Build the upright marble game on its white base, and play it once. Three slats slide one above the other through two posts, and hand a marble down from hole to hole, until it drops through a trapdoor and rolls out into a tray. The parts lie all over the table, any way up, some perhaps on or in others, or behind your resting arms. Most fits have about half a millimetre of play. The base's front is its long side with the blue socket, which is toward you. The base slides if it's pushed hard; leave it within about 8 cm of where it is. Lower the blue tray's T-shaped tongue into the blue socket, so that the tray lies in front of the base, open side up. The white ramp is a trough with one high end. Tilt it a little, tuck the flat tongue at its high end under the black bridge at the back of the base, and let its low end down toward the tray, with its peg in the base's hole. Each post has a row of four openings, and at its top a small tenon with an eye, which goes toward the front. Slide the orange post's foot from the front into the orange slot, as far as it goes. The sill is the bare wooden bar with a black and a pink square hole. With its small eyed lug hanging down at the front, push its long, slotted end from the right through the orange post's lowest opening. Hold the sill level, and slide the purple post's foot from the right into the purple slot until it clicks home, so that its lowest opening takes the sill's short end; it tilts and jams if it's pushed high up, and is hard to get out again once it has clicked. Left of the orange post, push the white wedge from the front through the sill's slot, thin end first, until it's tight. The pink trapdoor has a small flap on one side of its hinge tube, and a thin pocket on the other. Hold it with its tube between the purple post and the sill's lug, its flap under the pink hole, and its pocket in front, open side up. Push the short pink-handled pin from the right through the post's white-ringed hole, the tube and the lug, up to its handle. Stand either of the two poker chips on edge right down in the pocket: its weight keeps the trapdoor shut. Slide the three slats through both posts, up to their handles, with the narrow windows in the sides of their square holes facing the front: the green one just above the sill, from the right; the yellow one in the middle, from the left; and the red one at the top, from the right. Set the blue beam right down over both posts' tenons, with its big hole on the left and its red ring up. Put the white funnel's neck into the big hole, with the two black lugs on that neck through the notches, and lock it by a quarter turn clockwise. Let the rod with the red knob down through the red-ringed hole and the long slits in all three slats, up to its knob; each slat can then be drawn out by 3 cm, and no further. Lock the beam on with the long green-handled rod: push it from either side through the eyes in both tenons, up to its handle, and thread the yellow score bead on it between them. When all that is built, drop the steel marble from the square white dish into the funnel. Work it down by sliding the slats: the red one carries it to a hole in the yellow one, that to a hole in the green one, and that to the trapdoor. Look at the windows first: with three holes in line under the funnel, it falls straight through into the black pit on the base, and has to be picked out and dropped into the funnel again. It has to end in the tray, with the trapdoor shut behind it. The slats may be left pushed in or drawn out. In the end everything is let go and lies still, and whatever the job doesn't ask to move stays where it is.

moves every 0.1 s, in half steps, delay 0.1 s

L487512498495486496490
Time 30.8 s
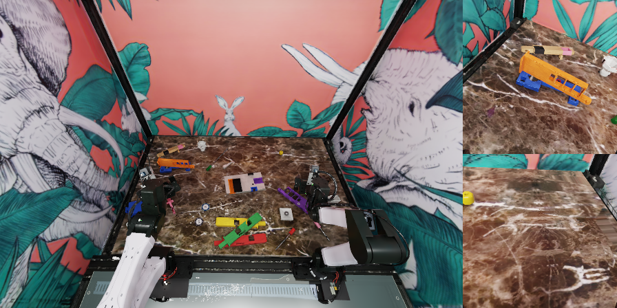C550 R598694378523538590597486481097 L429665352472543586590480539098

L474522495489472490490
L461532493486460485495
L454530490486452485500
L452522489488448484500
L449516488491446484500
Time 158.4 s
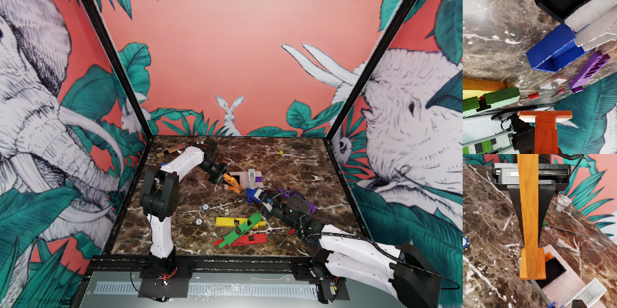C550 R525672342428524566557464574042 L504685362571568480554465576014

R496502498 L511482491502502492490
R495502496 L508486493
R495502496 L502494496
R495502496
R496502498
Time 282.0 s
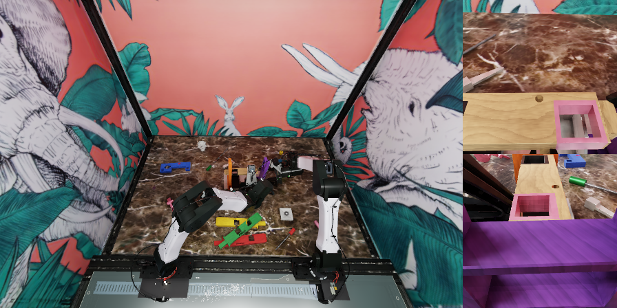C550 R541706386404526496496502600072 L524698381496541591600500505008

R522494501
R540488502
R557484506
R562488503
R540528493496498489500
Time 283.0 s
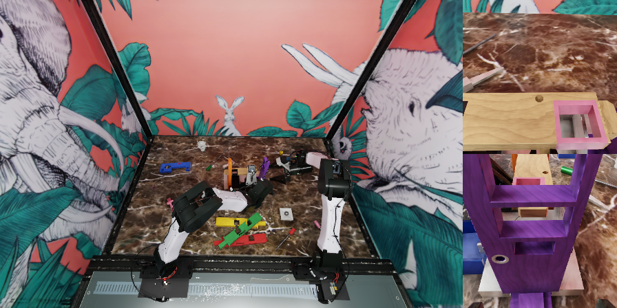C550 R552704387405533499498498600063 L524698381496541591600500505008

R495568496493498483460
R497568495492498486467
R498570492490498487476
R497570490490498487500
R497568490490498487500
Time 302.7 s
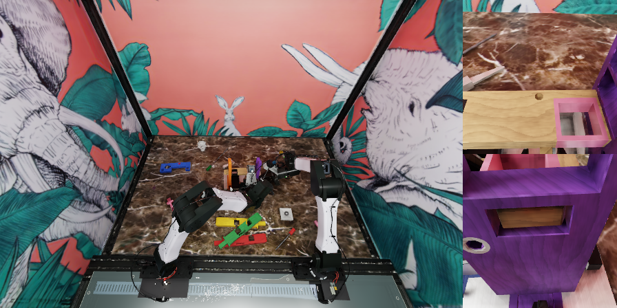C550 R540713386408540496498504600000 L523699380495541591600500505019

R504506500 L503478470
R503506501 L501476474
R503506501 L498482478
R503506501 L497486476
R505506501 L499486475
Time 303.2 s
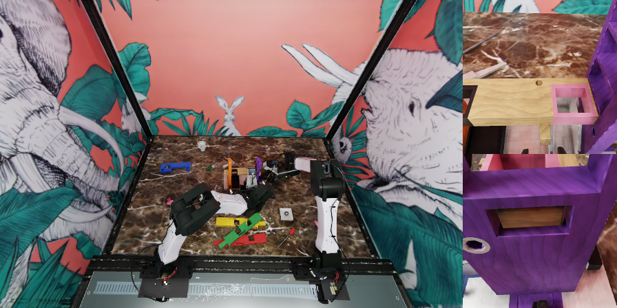C550 R540713386408540496498504600000 L524696375496540591600499505019

R503506501 L497486476
R503506501 L497484476
R503506501 L498484478
R503506501 L500486484
R503506501 L498490489
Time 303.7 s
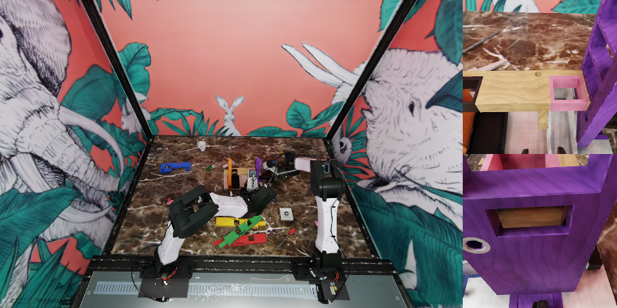C550 R540713386408540496498504600000 L524695372496540591600499505019

R503506501 L496492493
R504506502 L497492495
R504506502 L497492495
R503506501 L497492495
R503506501 L499492494
R503506501 L499492494
R503506501 L499490494
R504506502 L499492494
R503506501 L499492494
R504506502 L499492494
R503506501 L499490494
R503506501 L499492494
R503506501 L500492496
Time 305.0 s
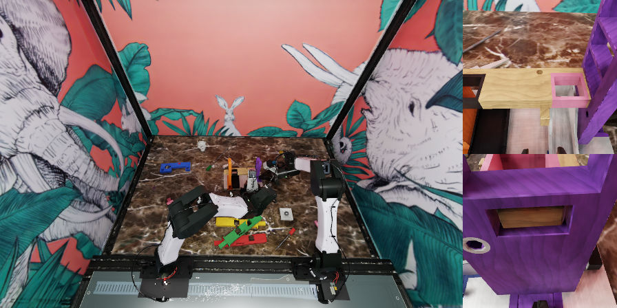C550 R540713386408540496498504600000 L524695371495541591600499506019

R504506502 L500494496
R504506502 L500494496
R503506501 L500494496
R503506501 L500494496
R503506501 L500494496
R503506501 L500494496
R503506501 L501494497
R503506501
R503506501
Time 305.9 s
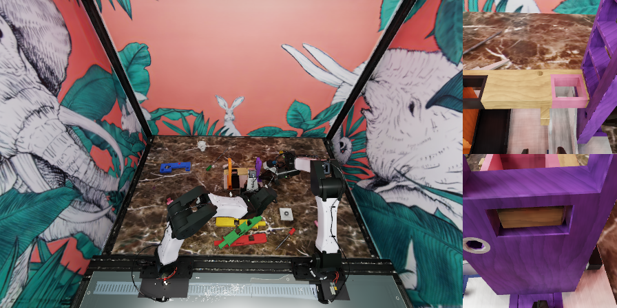C550 R540713386408540496498504600000 L524694371495540591600499505019

R502506499
R512502500 L471500494497504502509
R523500500 L442498488493508504509
R533496501 L421496484489512504506
R527494507 L452490498492512498500
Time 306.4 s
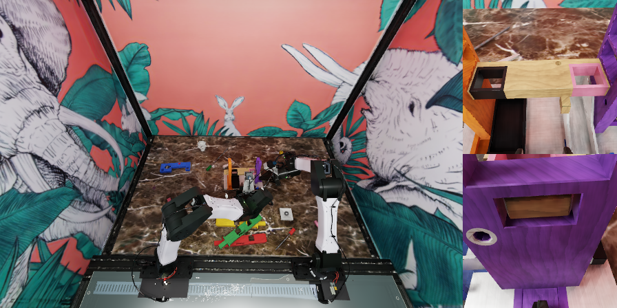C550 R541713385409541496498506600000 L517694368495542590600503504027

R536482509 L458494499492514498500
R543476507 L455504494488516500500
R555468507 L434512486486520504500
R542476505 L458502495489516502500
R521488500 L460500496490518499500
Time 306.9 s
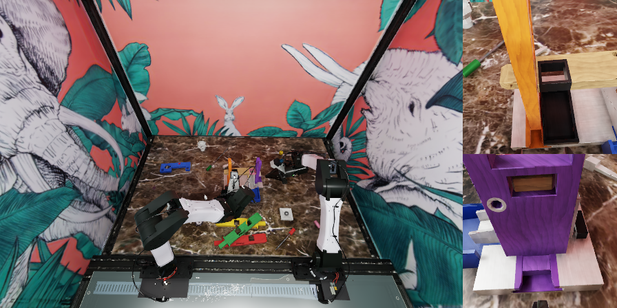C550 R550709387409542497499504600000 L502693365498548588600504501027

R501498495 L458506495488522500500
R495500499 L436512489484524505500
R494500501 L459504497489518502500
R495500503 L465506504489526502500
R494498506 L458518508486534504500
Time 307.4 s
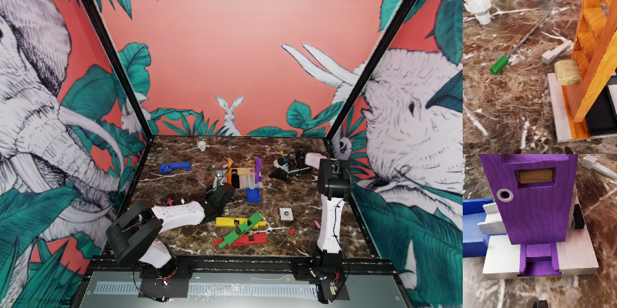C550 R553709386409542497499505600000 L489691364503552586600504495027

R494498506 L443524510485538506500
R494498506 L458516532489548502500
R494500506 L484518549491560501500
R494500506 L508524569495568499500
R494500506 L532528579498572497500
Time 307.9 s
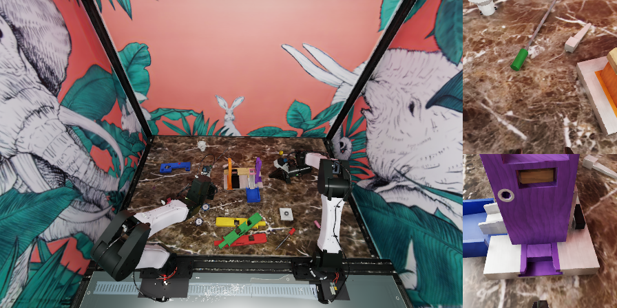C550 R553709386409542497499505600000 L473695369512560579598505480027

R494500506 L552512565503564494500
R494500506 L558494571513560490500
R494498506 L553486571515556489500
R494496506 L545492576515550489500
R495494503 L534494554511540491500
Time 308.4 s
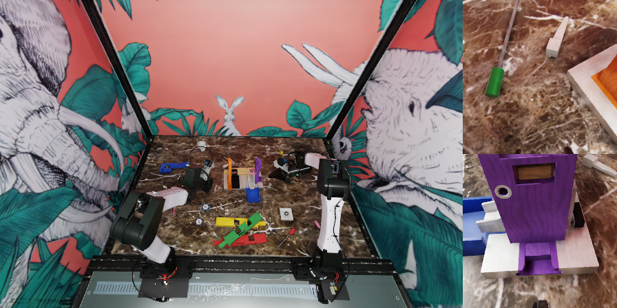C550 R553709386409542497498505600000 L475701381534563569589503454027

R497494502 L534494543511536491500
R498496501 L532494539509534492500
R498496501 L527496542509530492500
R497496499 L522500538508526493500
R497496499 L522502529506524494500
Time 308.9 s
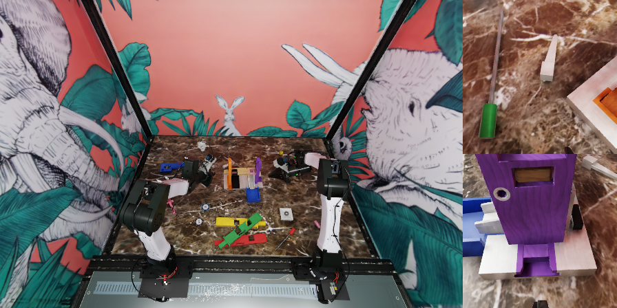C550 R553709387409542497498504600000 L478702389545561565581502442027

R497496499 L521502527506524494500
R497496499 L517504525505522492500
R497496499 L516508523503520494500
R497496499 L515508521501520495500
R497496499 L515506517501518495500
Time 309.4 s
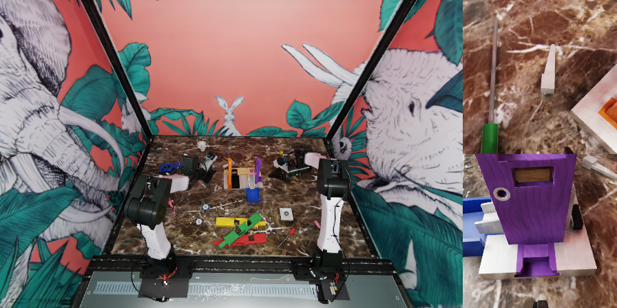C550 R553709387409542497498504600000 L479702393550559563577503436027

R497496499 L513504511501514495500
R497496499 L510506506501512495500
R497496499 L512508505501510495500
R498496501 L510508506501510495500
L510508506501510495500
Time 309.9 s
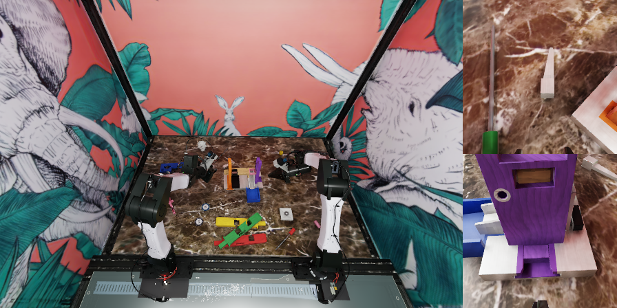C550 R552709387409541496498504600000 L479702394552559562575503434027

L510508506501510495500
L510508506501510495500
L510508506501510495500
L509504507502508496500
L507494508504506495500
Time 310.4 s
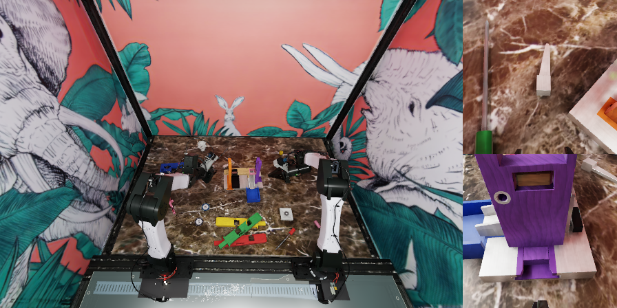C550 R552709387409541497498504600000 L480704393554560559574501433027

L505486509505504497500
L503488510505502497500
L502490508
L501492506
L501494506
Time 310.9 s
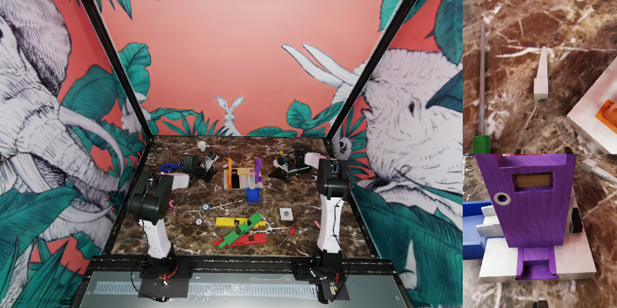C550 R552708387409541496498504600000 L481704394556558559573500431027

L501494506
L501494506
L501494506
L501494506
L500494504
L500496504
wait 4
L517518518
L535534535
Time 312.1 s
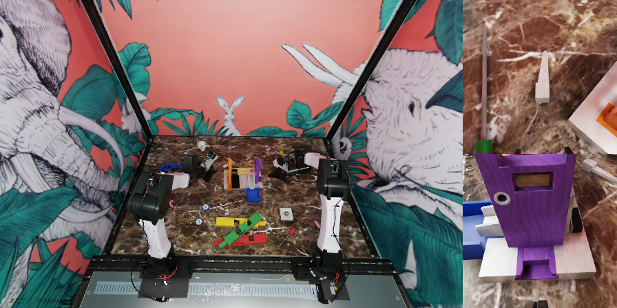C550 R552708387409541496498504600000 L481703395556557560572501431028

L530532531
L535532528499500498500
L531522528
L533520536
L523518524
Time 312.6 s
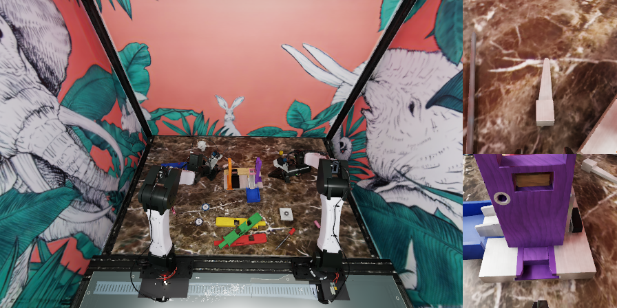C550 R552708387409541496498504600000 L486710402558557558571500429028

L519516517
L516514516
L516514519
L513512511
L510512508
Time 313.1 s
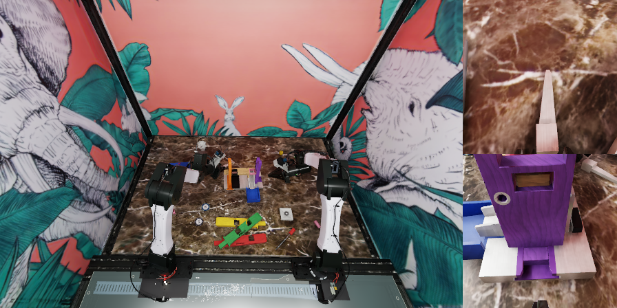C550 R552708387409541496498504600000 L490713405558556559571500429028

L511510510
L512512512
L513516511
L514516508
L510512506
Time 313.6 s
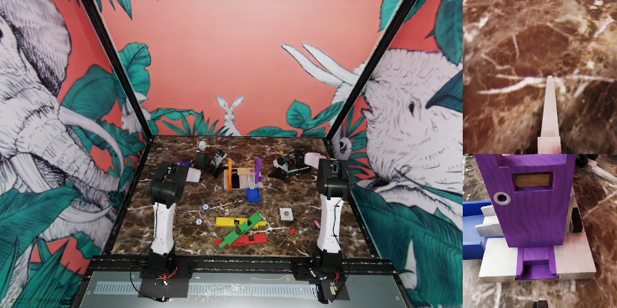C550 R552708387409541496498504600000 L492714407558556559571500429028

L505508501
L503504501
L503504501
L503504501
L503504501
L503504501
L502504499
L502504499
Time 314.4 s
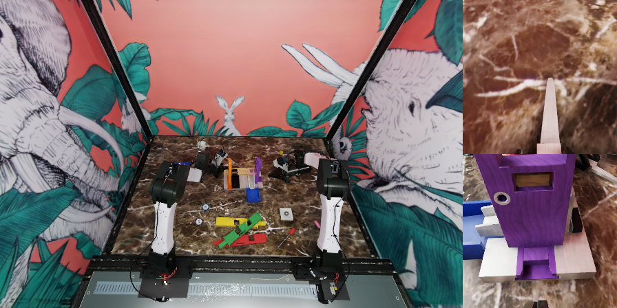C550 R552708387409541496498504600000 L492715408558556559571500430028

L502504499
L500504500
L501504497
L501504497
hold
L501504497
L501504497
L501504497
